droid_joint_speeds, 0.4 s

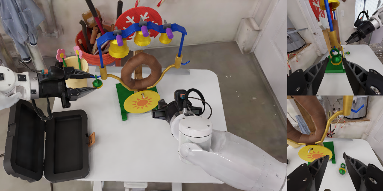R joints -55 -35 30 -125 86 18 -60, 482 -125 139, 81 13 -57, 12 -99 -5, 39. L joints -21 -42 61 -83 -89 -35 -39, 500 121 196, 30 -90 -32, -95 -26 -16, 43. Camera 7 -15 868, 56 -3 -83, -1 -100 3

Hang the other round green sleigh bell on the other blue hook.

[0.29, -0.15, 0.08, 0.21, 0.76, 0.66, -0.28, 0.54, -0.16, 0.21, 0.08, -0.02, 0.03, 0.02, -0.19, 0.49]
